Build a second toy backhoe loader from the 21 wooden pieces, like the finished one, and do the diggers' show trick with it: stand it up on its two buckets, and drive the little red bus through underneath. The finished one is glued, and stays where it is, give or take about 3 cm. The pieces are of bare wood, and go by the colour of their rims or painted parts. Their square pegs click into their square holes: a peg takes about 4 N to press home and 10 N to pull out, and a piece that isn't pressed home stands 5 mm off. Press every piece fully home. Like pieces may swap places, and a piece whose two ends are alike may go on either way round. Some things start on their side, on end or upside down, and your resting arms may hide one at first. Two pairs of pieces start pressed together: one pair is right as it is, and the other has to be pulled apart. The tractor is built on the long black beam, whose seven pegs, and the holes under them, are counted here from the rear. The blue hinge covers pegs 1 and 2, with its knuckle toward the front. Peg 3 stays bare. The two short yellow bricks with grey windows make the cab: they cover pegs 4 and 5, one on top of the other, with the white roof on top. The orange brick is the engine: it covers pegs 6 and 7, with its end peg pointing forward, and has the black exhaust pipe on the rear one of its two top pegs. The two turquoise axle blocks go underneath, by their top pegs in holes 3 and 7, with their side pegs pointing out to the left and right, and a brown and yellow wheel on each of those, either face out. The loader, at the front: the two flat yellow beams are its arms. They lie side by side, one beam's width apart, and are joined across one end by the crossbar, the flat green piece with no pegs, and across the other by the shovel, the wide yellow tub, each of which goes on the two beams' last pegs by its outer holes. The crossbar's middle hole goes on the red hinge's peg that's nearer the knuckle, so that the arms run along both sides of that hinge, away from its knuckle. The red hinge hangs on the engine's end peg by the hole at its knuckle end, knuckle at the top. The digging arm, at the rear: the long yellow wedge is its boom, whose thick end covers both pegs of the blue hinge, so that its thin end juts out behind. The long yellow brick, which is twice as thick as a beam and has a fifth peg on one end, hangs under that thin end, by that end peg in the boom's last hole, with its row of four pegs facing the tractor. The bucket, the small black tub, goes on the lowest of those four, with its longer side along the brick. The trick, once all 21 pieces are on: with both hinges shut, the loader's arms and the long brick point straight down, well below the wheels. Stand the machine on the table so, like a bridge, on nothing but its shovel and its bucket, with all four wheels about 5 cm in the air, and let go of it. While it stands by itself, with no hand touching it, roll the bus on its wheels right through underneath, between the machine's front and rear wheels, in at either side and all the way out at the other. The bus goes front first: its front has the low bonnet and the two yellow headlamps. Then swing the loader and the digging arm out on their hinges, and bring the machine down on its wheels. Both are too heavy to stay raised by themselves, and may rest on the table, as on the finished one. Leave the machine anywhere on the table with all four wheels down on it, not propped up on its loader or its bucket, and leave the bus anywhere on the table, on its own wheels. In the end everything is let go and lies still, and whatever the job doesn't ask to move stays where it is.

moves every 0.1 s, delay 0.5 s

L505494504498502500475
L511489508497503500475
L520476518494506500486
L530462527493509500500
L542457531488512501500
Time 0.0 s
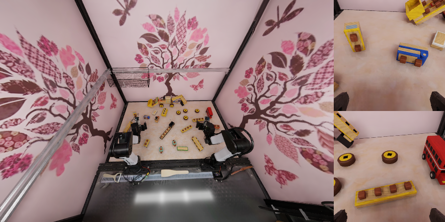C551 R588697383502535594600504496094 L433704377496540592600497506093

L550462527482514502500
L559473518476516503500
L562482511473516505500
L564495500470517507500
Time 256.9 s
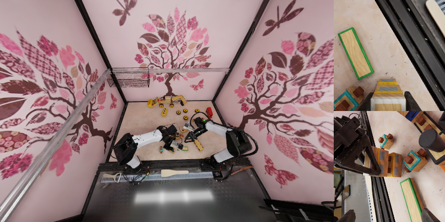C551 R535691329423552464524577559074 L514700312544586472451497413031

hold
L500500499500499499490
L500501499
L500502499
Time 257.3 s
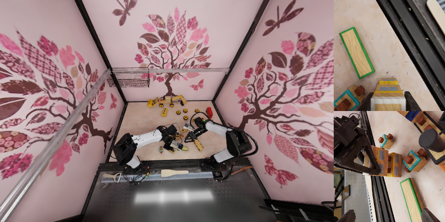C551 R535691329423552464524577559074 L514700312544586473451498413031

L500504500
L500505500
L500506499
L500507499
L500507499
L500508499
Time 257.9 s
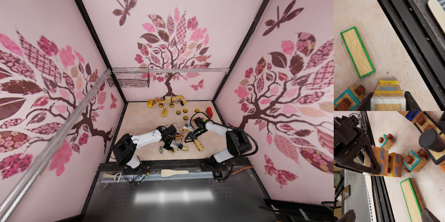C551 R535691329423552464524577559074 L514700312544586474452498412031

L500508499
L500507499
L500506499
L500505499
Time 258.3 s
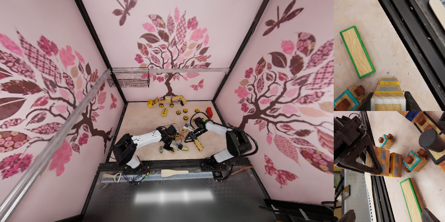C551 R535691329423552464524577559074 L514701312545585474452499412031

L500505499
L500505499
L500505499
L500505499
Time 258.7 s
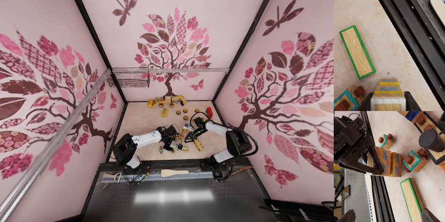C551 R535691329423552464524577559074 L514702312545585475452500412031

L500505499
L500504499
L500503499
L500503499
L500503499
L500503499
L500503499
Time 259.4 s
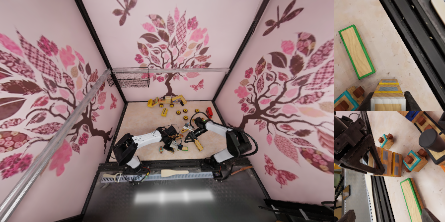C551 R535691329423552464524577559074 L514702312545585474452499412031

L500503499
L500503499
L500502499
L500502499
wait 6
L494511499499499504490
L489520499499499508490
L482528498499498512490
L476533497499498515490
L471537497499498517490
L467541497499498520490
L468538496499498519490
L468537496500498518490
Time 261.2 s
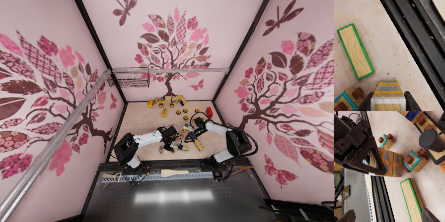C551 R535691329423552464524577559074 L514704312545586474453498412031

L485516498500499508490
L502494500501501498490
L501497499
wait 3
L499490500
L499480500
L499465499
L500451499
L498445499500492504490
L492446498499483508490
L486458497497468516490
L482469498496456521490
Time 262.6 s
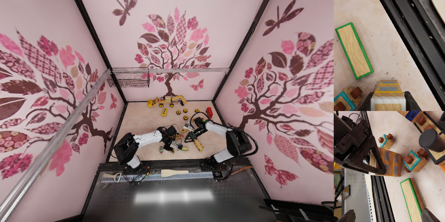C551 R535691329423552464524577559074 L514703312544586473453496412031

L479479501497446523490
L477483506500439522490
L477487510505435518490
L478489513509433514490
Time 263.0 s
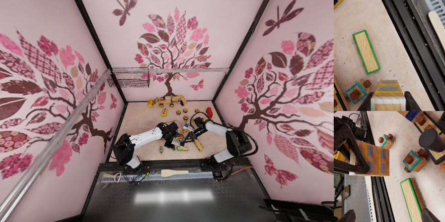C551 R535691329423552464524577559074 L515691313542587476461494408031

L480492516513431509490
L481493519516431504490
L481498520519431498490
L480502520522432495490
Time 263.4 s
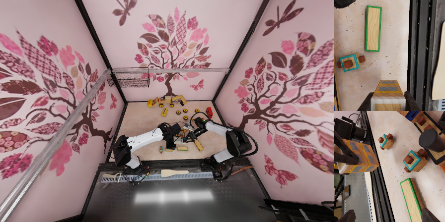C551 R535691329423552464524577559074 L511688312526596491516487402031

L484504520524436489490
L489503521526440484490
L492506519524451484490
L495507517521462485490
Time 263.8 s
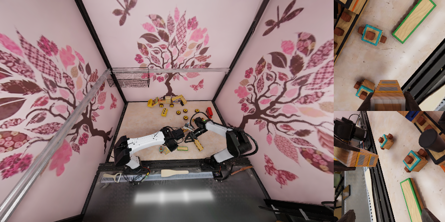C551 R535691329423552464524577559074 L508690313513598514571501430031

L499507514516475488490
L500508511512484492490
L501504509509491495490
L501500507508495497490
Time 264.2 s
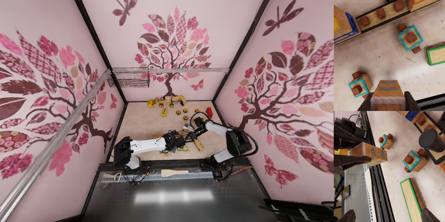C551 R535691329423552464524577559074 L504697315503593537598505479031

L500497506507497498490
L498498505507498500490
L498500505506498500490
L498502505505499500490
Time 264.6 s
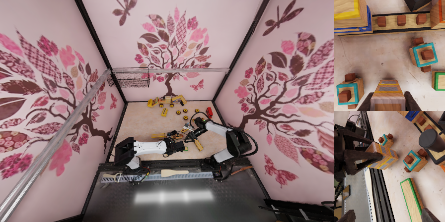C551 R535691329423552464524577559074 L504703316502589546600498499031

L498502505504499501490
L498502505504499501490
L498502505504499500490
L498502505504499500490
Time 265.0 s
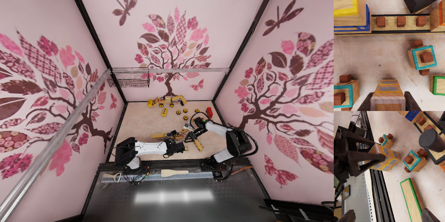C551 R535691329423552464524577559074 L504704316503588548600497500031

L498502505504499500490
L498502505503499500490
L498502504503499500490
L498502504503499500490
L498502504503499500490
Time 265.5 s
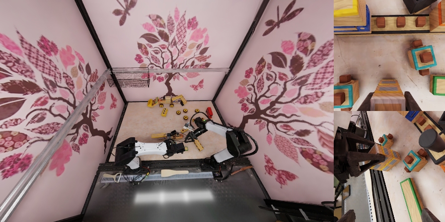C551 R535691329423552464524577559074 L505704316503587549600497500031

L498502504503499500490
L498502504503499500490
L498502504503499500490
L498502504503499500490
L498502504503499500490
L498502504503499500490
L498502504503499500490
L498502504503499500490
L498502504503499500490
L498502504503499500490
L498502504503499500490
L498502504503499500490
L498502504503499500490
L498502504503499500490
L498491504503499500490
L498480504503499500490
L498465504503499500490
L498450504503499500490
L497464504503499500490
L492487503503499501490
L488508502503499502490
L489517503503499502490
